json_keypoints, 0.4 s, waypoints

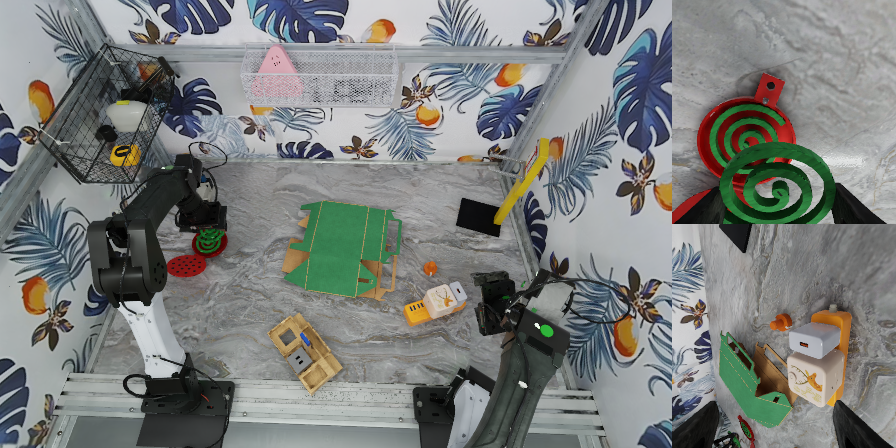R 202 -335 177, 67 14 -73, -70 -18 -69, 78. L 416 328 82, 13 -4 -99, 7 -100 5, 72. Camera -116 -43 903, 56 3 -83, 3 -100 -1
{"right": {"points": [120.9, -352.0, 264.4, 236.1, -325.9, 210.9, 167.0, -344.0, 143.4]}, "left": {"points": [400.4, 333.3, 201.3, 419.5, 282.4, 84.9, 413.0, 373.7, 80.0]}}

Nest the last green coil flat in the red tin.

{"right": {"points": [136.4, -402.7, 271.2, 213.9, -425.6, 170.8, 133.5, -386.0, 143.5]}, "left": {"points": [417.9, 348.6, 164.4, 419.4, 306.7, 43.1, 415.5, 397.5, 45.8]}}
